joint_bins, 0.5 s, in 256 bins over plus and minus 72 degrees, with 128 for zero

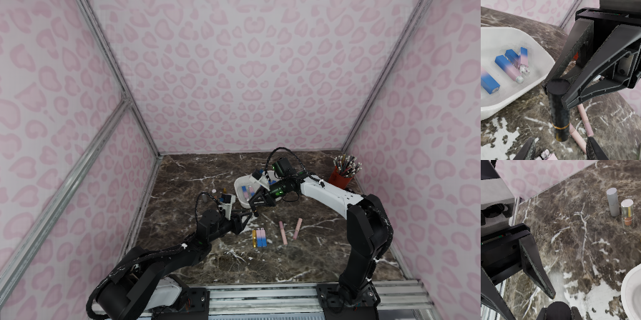R joints 29 106 81 -35 -54 -25, 310 21 172, -15 84 -52, 88 -12 -45, 19. L joints -35 76 19 42 20 -30, 268 50 153, 56 -80 -24, -59 -58 56, 42. Camera -90 77 893, 66 -1 -75, -2 -100 -1

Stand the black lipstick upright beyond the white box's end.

128 128 128 128 128 128 39 128 128 128 128 128 128 113
